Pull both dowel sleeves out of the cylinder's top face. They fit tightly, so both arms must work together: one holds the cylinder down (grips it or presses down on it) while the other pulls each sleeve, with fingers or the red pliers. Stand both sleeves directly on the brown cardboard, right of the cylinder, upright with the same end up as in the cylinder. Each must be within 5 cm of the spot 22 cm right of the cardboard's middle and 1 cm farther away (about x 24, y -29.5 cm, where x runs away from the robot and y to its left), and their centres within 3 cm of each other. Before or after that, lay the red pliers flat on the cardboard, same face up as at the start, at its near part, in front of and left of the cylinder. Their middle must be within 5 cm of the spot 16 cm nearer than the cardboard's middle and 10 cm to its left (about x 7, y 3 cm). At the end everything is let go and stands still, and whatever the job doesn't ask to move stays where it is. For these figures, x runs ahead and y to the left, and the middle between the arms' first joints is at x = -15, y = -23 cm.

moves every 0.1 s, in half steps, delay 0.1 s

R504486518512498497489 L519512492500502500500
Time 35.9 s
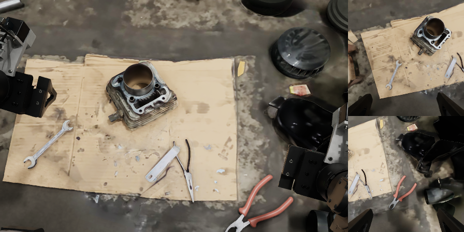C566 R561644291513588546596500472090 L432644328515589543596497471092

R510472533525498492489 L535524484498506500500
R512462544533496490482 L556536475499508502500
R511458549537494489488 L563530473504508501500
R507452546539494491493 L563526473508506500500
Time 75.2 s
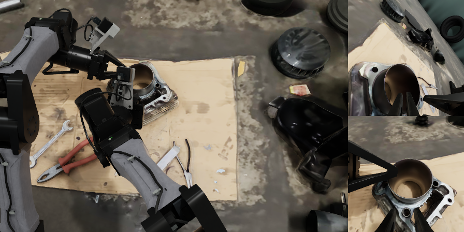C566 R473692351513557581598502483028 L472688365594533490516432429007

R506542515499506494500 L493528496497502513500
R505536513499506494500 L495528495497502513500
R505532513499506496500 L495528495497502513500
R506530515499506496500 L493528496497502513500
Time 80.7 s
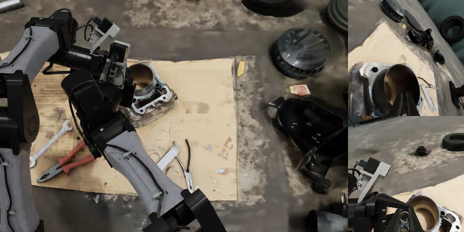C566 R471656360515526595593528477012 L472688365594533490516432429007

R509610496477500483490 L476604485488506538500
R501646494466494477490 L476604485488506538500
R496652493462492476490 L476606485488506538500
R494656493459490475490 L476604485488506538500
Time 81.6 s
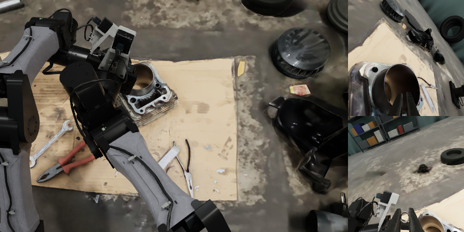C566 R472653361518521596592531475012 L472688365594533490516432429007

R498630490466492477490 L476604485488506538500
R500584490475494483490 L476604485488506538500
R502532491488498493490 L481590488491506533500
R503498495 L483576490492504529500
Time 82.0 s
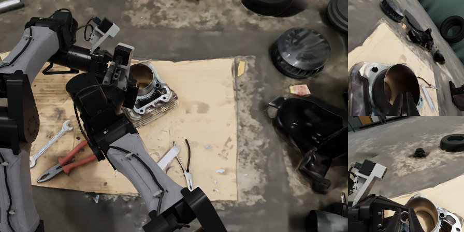C566 R472671360517535592595519475012 L472688365594533490516432429007

R503490497 L486566491494504526500
R502488500 L488560493495504522500
R502486500 L488558493495504522500
R502486500 L490552494494504520500
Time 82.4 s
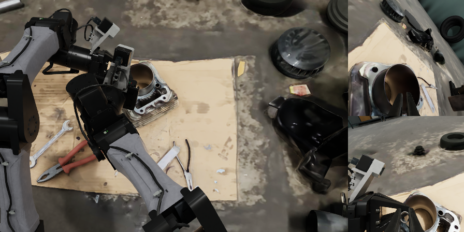C566 R472672359517535592595518475012 L472688365594533490516432429007

R502486500 L490546494496504519500
R502486500 L493540496496504517500
R502486500 L493536496497502515500
R502488500 L495530497499502513500
R502488500 L495528497499502513500
R502488500 L495528497499502513500
R502488500 L495528497499502513500
R502488500 L495528497499502513500
R502488500 L495528497499502513500
R502490500 L495528497499502513500
R500490500 L495528497499502513500
R500490500 L495528497499502513500
R500490500 L495528497499502513500
R500492500 L495528497499502513500
R498494500 L495528497499502513500
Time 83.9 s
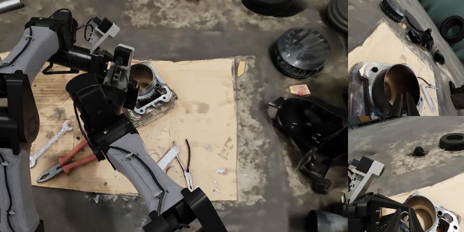C566 R472671359518535592595519475012 L472688365594533490516432429007

L495528497499502513500
L495528497499502513500
L495528497499502513500
R517512492497490497490 L495528497499502513500
R535524484495480495490 L495528497499502513500
R555538473492468492490 L495528497499502513500
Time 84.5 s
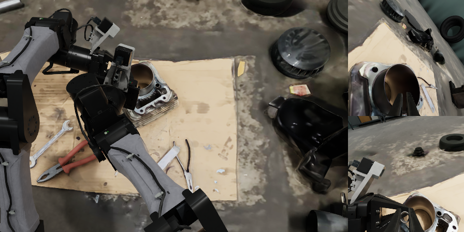C566 R476673357516537592596516477012 L472688365594533490516432429007

R561542473492460492490 L495528497499502513500
R541534480494458493490 L495528497499502513500
R530532481497454495490 L495528497499502513500
R526536478497448495490 L495528497499502513500
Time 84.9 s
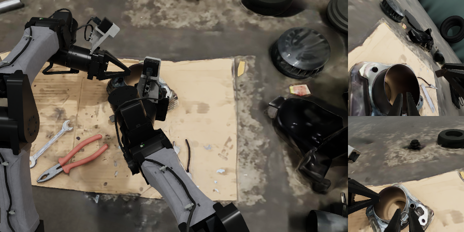C566 R489679352505542591599510490012 L472688365594533490516432429007

R521534477497452495490 L495528497499502513500
R527534475497452495490 L495528497499502513500
R525532474497448495490 L495528497499502513500
R518532473497450495490 L495528497499502513500
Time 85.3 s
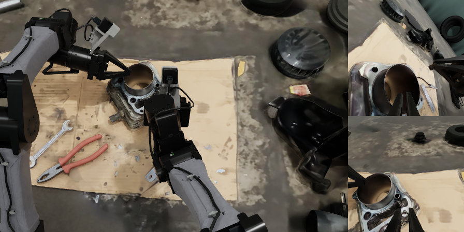C566 R498685349493546589600506504012 L472688365594533490516432429007

R524536472496448493490 L495528497499502513500
R523540468496442493490 L495528497499502513500
R512534471497450495490 L495528497499502513500
R511536469495446495490 L495528497499502513500
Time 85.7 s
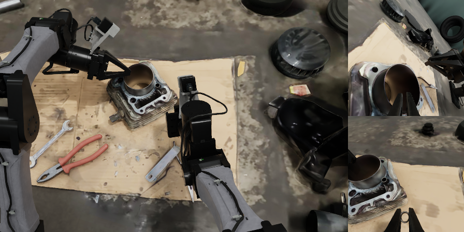C566 R508691345481551584598503521012 L472688365594533490516432429007

R508540465494440493490 L495528497499502513500
R518558455492444494490 L495528497499502513500
R531578448488452495490 L495528497499502513500
R513578450487460497490 L495528497499502513500
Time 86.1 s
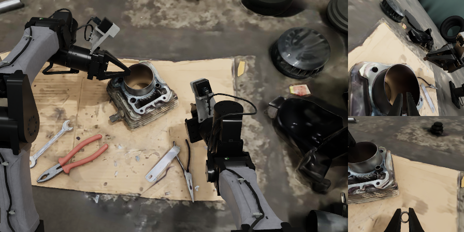C566 R516693343469552580593498538012 L472688365594533490516432429007

R502584454487462499490 L495528497499502513500
R500596457485464499490 L495528497499502513500
R495608460484472502490 L495528497499502513500
R490604465484478504490 L495528497499502513500
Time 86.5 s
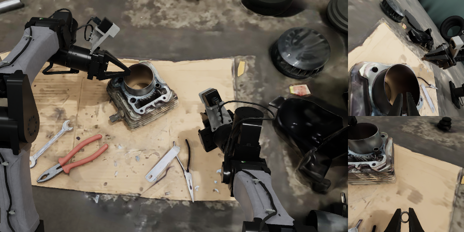C566 R521700340463555575588496547012 L472688365594533490516432429007

R478582474489482507490 L495528497499502513500
R477562483496484507490 L495528497499502513500
R480552486497488507490 L495528497499502513500
R482554486496488507490 L495528497499502513500
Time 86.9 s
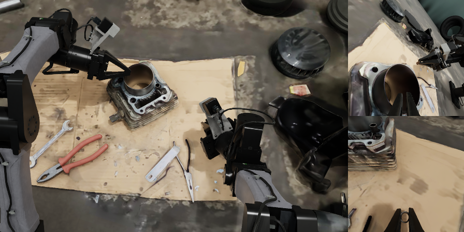C566 R520707338460556572586496550012 L472688365594533490516432429007

R482550484494490508490 L495528497499502513500
R481546482494490508490 L495528497499502513500
R481540482494490508490 L495528497499502513500
R481540482494490508490 L495528497499502513500
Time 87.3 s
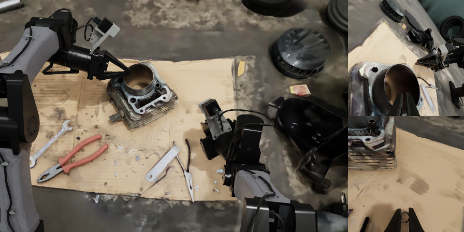C566 R520708339460556573586496550012 L472688365594533490516432429007

R481540482492490508519 L495528497499502513500
R481542480492490508519 L495528497499502513500
R485538481491492506516 L495528497499502513500
R489522486495494505500 L495528497499502513500
